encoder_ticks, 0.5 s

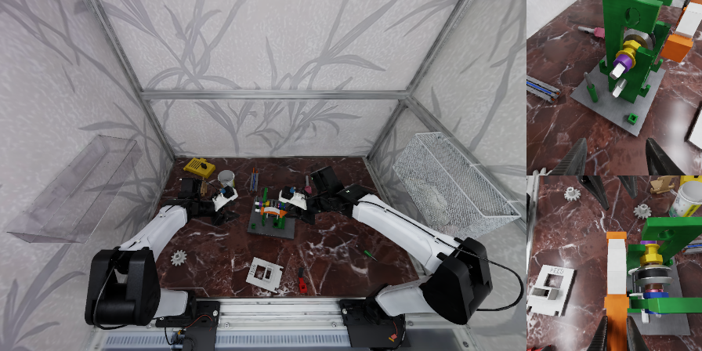R joints 31 88 69 -39 -34 -40, 277 -34 193, 11 71 -70, 99 -17 -1, 17. L joints -1 84 51 -28 51 54, 316 167 152, 28 -78 -56, -94 -35 1, 54. Camera -51 61 800, 64 -1 -77, -1 -100 0
2397,3044,2832,1606,1663,1596,17,2039,3007,2634,1726,2626,2657,54

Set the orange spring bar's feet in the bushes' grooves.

2381,3064,2850,1595,1654,1573,2,2039,3007,2634,1726,2626,2657,55
